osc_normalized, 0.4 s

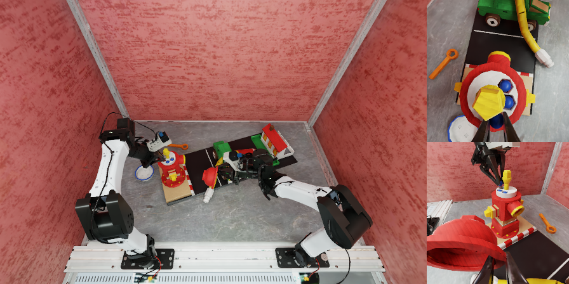R 290 29 201, 18 97 -18, 98 -18 0, 13. L 337 266 214, 29 -52 -81, -87 -49 1, 15. Camera -119 58 886, 63 -1 -78, -1 -100 1

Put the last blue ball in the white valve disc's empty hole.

[0.000, 0.000, 0.000, 0.000, 0.000, 0.000, 1.00, 0.003, -0.002, -0.010, 0.000, 0.000, 0.000, 0.80]
